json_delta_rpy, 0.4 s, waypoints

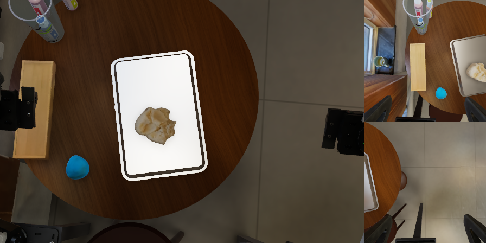R 278 -360 305, 45 -2 -89, -1 -100 1, 94. L 272 256 314, 48 1 -88, 1 -100 -1, 94. Camera 103 -68 1091, 19 2 -98, 8 -100 0

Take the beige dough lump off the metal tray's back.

{"left": {"position": {"x": 3.4, "y": -27.6, "z": -25.6}, "rotation": {"roll": 3.0, "pitch": 2.7, "yaw": -12.9}}}
